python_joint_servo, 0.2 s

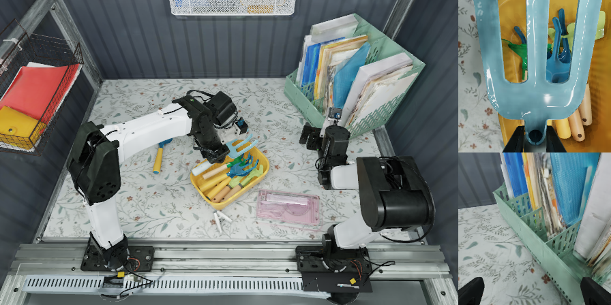R joints 2 85 21 45 8 6, 385 -315 116, 94 -11 -32, -14 -99 -7, 90. L joints -45 107 88 -60 2 14, 273 18 116, 11 -19 -98, -85 -52 0, 19. Camera -196 -37 840, 56 3 -83, 1 -100 -3
right.servo_j([0.040, 1.476, 0.366, 0.781, 0.144, 0.112])
right.gripper.move(0.090)
left.servo_j([-0.779, 1.866, 1.539, -1.041, 0.043, 0.237])
left.gripper.move(0.019)

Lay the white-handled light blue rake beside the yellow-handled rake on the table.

left.servo_j([-0.706, 1.812, 1.495, -1.039, 0.050, 0.211])
left.gripper.move(0.000)
